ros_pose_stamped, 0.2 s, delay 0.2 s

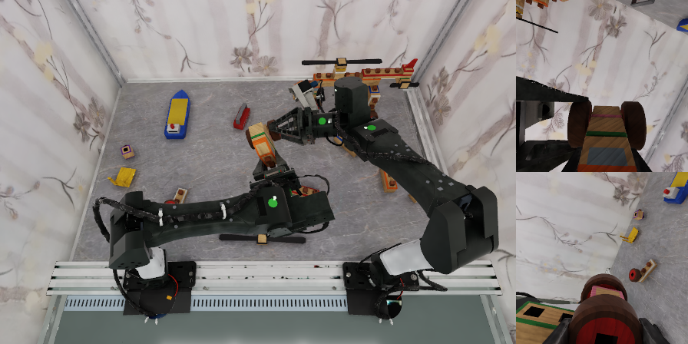R 297 -18 292, 6 97 -22, 34 -23 -91, 51. L 228 -3 277, 97 13 -19, -19 93 -31, 31. Camera -127 9 879, 47 2 -88, 1 -100 -2
right_pose: {position: {x: 0.2966, y: -0.0178, z: 0.2918}, orientation: {x: -0.773, y: -0.117, z: -0.129, w: 0.610}}
right_gripper: {position: 0.0509}
left_pose: {position: {x: 0.2283, y: -0.0026, z: 0.2766}, orientation: {x: -0.174, y: 0.751, z: -0.058, w: 0.634}}
left_gripper: {position: 0.0309}

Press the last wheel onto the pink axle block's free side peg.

right_pose: {position: {x: 0.2884, y: -0.0067, z: 0.2871}, orientation: {x: -0.786, y: -0.134, z: -0.075, w: 0.598}}
right_gripper: {position: 0.0098}
left_pose: {position: {x: 0.2292, y: -0.0104, z: 0.2813}, orientation: {x: -0.187, y: 0.748, z: -0.077, w: 0.632}}
left_gripper: {position: 0.0000}
